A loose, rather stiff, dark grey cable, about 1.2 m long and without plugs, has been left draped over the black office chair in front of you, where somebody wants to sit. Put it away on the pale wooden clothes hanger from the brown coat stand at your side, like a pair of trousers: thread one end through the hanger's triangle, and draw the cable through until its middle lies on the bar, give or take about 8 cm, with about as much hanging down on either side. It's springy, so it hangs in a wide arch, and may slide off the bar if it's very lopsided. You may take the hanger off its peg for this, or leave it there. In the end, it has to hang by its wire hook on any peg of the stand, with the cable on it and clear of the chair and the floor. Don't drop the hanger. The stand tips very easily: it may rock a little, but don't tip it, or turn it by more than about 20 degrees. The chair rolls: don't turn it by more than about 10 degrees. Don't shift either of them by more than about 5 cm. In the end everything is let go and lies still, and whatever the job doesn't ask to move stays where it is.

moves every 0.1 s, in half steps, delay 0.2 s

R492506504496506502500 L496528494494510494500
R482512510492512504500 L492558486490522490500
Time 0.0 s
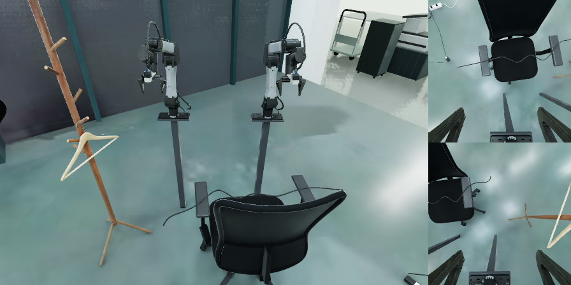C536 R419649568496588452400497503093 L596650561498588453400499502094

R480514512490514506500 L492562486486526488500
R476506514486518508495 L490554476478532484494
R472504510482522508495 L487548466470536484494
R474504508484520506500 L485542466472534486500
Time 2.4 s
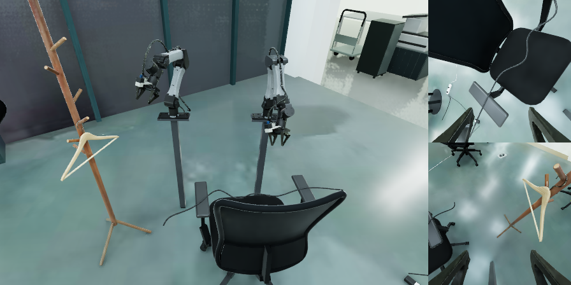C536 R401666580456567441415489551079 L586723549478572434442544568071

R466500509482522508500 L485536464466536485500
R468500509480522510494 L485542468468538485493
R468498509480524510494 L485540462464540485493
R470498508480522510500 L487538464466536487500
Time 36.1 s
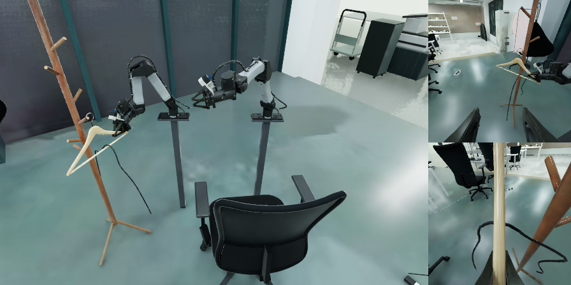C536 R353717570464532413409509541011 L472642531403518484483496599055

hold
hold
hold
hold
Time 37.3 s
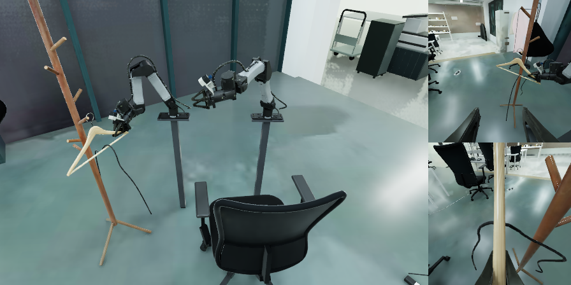C536 R353718570464532413409509541011 L472642531403518484483496599055

hold
hold
hold
hold
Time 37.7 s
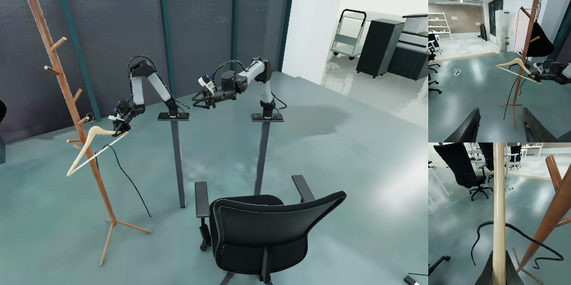C536 R353718570464532412409509541011 L472642531403518484483496599055

hold
hold
hold
hold
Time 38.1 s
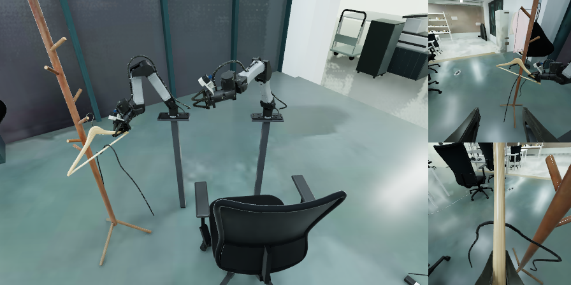C536 R353718570464532412409509541011 L472642531403518484483496599055

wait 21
R492504506
R484508512
R476516516
R470522520
R468528519
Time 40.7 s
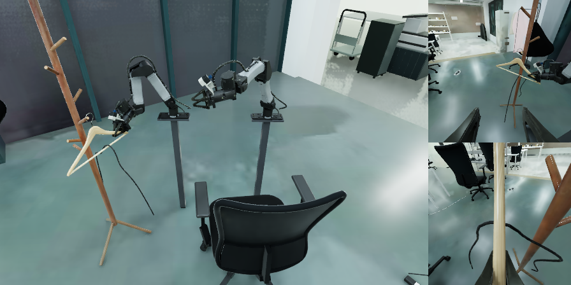C536 R352718570464532412409510540011 L472642531403518484483496599055

R468528515
R464530515
R462532517
R460536521
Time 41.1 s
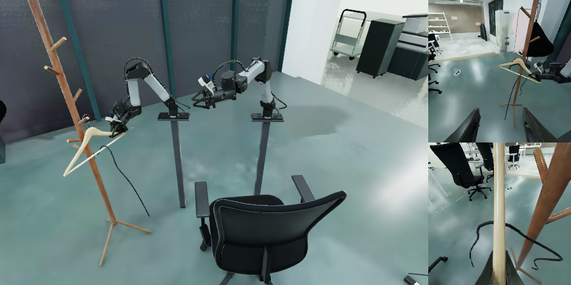C536 R346722573463532413410510542011 L472642531403518484483496599055

R462538521
R476530516
R482526512
R488524508
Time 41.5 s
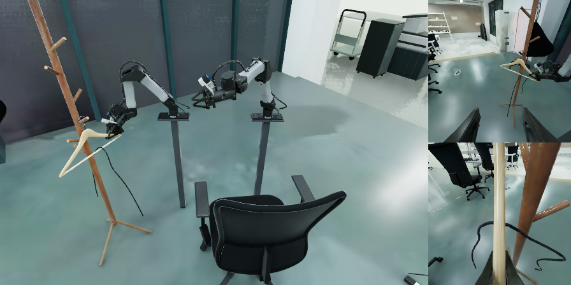C536 R338727576462532413410509542011 L472642531403518484483496599055

R486524508
R488524510
R494518508
R500520506
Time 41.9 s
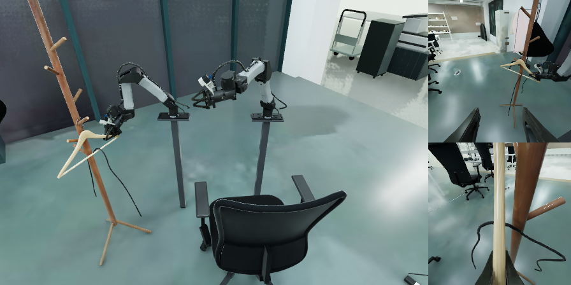C536 R334730578463532413410509542011 L472642531403518484483496599055

R502522504
R502524504
R500524504
R498518504
